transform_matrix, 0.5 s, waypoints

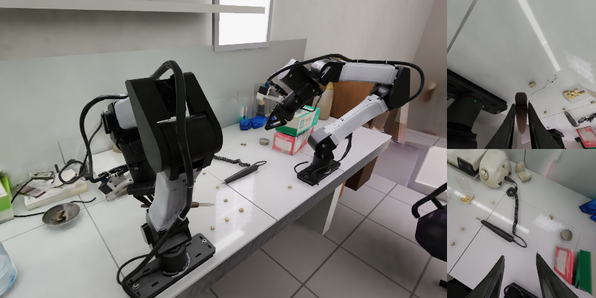R 153 -179 183, 56 28 -78, 48 -87 4, 45. L 140 276 82, -8 -13 -99, 78 -62 2, 18. Camera -350 476 519, 66 -58 -48, -65 -76 2
right matrix: 0.674 0.484 0.558 0.153 0.399 -0.874 0.277 -0.179 0.622 0.036 -0.782 0.183; gripper: 0.045
left matrix: 0.618 0.782 -0.082 0.140 0.770 -0.623 -0.134 0.276 -0.155 0.020 -0.988 0.082; gripper: 0.018

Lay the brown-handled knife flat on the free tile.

right matrix: 0.673 0.483 0.560 0.153 0.398 -0.875 0.276 -0.179 0.623 0.037 -0.781 0.183
left matrix: 0.545 0.833 -0.096 0.157 0.824 -0.553 -0.125 0.333 -0.157 -0.010 -0.988 0.055; gripper: 0.004
